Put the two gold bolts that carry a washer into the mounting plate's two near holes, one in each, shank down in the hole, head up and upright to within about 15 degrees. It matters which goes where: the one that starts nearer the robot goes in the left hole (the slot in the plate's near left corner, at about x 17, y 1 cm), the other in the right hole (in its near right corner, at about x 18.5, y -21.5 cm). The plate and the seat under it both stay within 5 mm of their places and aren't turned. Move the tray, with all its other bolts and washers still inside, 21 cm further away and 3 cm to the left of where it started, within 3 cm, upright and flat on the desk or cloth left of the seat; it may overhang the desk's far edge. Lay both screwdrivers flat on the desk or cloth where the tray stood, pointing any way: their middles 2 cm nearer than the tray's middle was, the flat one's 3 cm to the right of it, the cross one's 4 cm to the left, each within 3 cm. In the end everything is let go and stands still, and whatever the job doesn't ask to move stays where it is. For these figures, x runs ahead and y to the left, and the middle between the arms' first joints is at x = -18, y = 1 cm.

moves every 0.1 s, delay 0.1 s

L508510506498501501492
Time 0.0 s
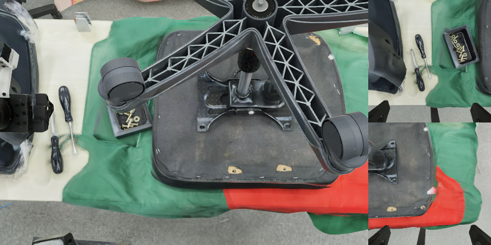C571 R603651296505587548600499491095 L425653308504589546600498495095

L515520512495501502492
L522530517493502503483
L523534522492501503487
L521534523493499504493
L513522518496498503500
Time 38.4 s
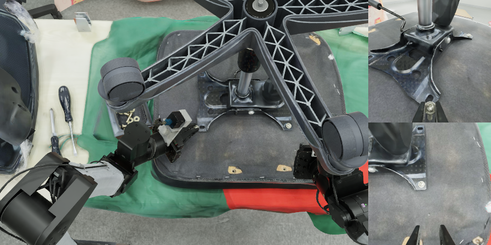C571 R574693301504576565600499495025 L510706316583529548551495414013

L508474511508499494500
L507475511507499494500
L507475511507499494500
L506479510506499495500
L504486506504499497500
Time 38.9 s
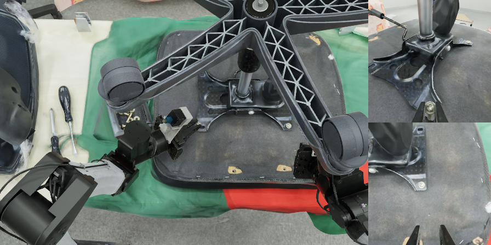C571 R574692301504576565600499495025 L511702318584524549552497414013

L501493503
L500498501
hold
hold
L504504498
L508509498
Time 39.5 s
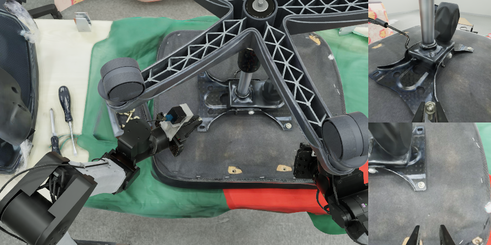C571 R574692301504576565600499495025 L512700319583521551552498415013

L509511498
L506514500
L503512502
L502510503
L502507502
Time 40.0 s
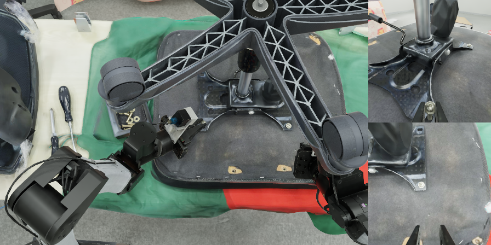C571 R574692301504576565600499495025 L514704318584522550552498415013

L501507501
L501508500
L501510500
L500510500
L500507500
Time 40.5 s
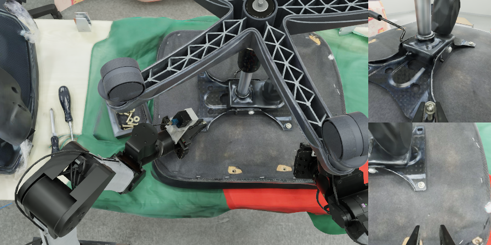C571 R574692301504576565600499495025 L515706319584521551552498415013

L500504500
L500503499
L499504499
L499505499
L499505499
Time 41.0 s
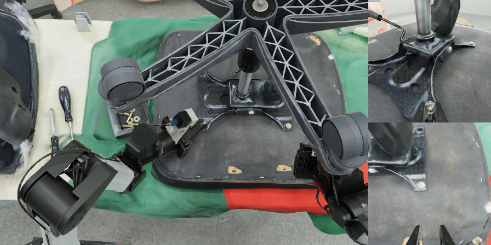C571 R574692301504576565600499495025 L515707319584520551552499415013

L499505499
L500503499
hold
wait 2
L500502499500500500508
L500504499
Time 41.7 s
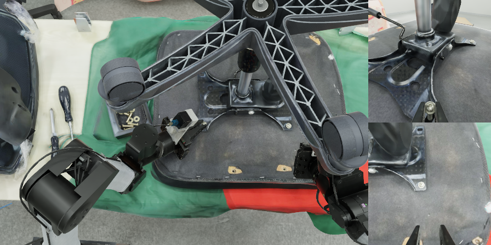C571 R574692301504576565600499495025 L515708319584521551552498415013

L500506500499500503500
L499507500497500505500
L500507500496500507500
L500507500496500509500
L501501500498500507500
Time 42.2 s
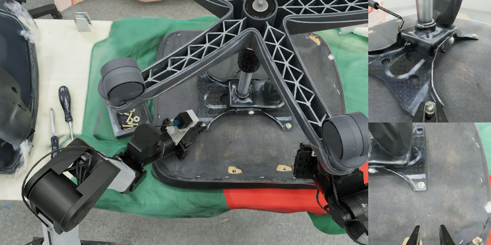C571 R574692301504576565600499495025 L515711319583525551553497415013

L500500499499500505500
L500499499500501504500
L500499499500501503500
L500498499500501503500
L500498499
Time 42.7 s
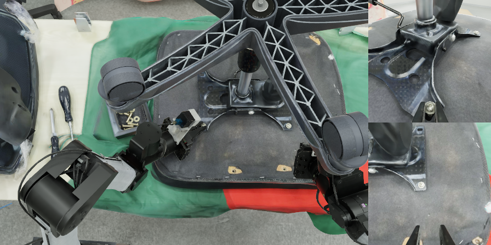C571 R574692301504576565600499495025 L515711319582528550553498415013

hold
hold
hold
hold
hold
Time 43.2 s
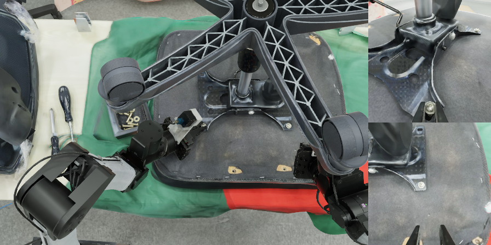C571 R574692301504576565600499495025 L515711319581531550553499415013

hold
hold
L499499500500500499514
L499499500500500499513
L499499500500500499508
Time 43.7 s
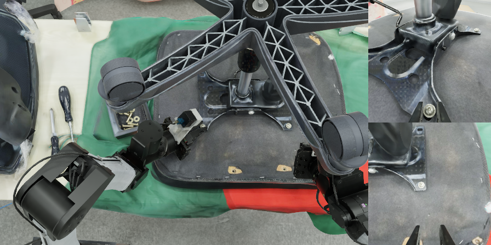C571 R574692301504576565600499495025 L515711319581531550553499415021

hold
hold
hold
L498490498
L495482496
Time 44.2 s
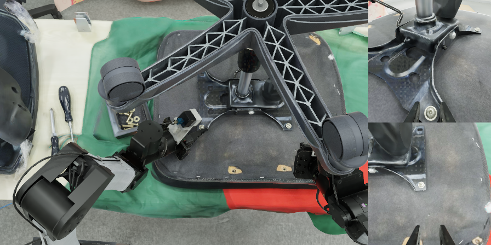C571 R574692301504576565600499495025 L515711319581531550553499415025

L487476497498497500500
L479478499494493502500
L468492504489486505505
L459507509483480508505
L454518511480476509506
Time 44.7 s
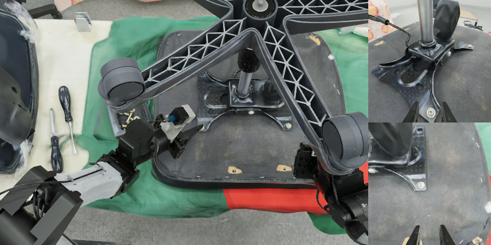C571 R574692301504576565600499495025 L510698317579528554556498417028

L451521512478474510500
L450520511478473510505
L449519511478473510500
L449517511479473509505
L450513513480473509500
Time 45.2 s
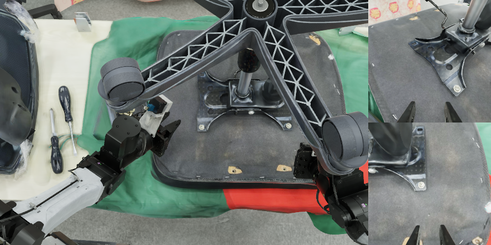C571 R574692301504576565600499495025 L496699320562544565575490435035

L451510513481473508500
L452508512481473508500
L453510509481473508505
L454513507481472509505
L456516505481472509500
